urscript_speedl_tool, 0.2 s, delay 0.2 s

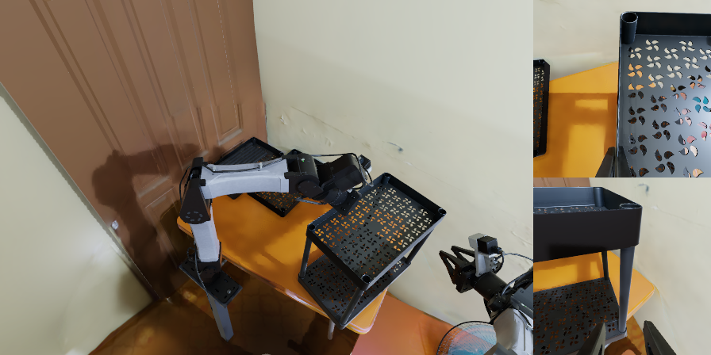R 478 685 394, -30 26 92, 95 -3 32, 36. L 227 620 524, 58 69 43, 60 -1 -80, 3. Camera 908, 0 72 70, 100 0 0

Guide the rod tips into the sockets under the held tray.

speedl(in_tool([0.001, 0.001, -0.001, 0.00, 0.01, -0.02]), a=5) # right
rq_move(152) # right
speedl(in_tool([0.006, 0.001, -0.006, 0.00, 0.02, -0.01]), a=5) # left
rq_move(200) # left
